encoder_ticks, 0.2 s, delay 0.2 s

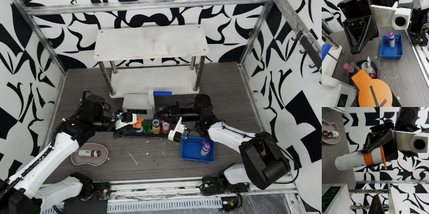R joints 26 79 34 43 -63 -90, 234 -22 260, 2 100 -2, 3 1 100, 0. L joints -29 62 49 -27 46 47, 201 58 247, 12 -89 -44, -97 -2 -24, 30. Camera -144 -34 933, 53 -1 -85, -5 -100 -2
2342,2945,2437,2536,1335,1026,0,1718,2751,2607,1737,2576,2579,30

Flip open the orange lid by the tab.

2351,2948,2439,2550,1352,1028,0,1723,2849,2677,1695,2651,2494,18
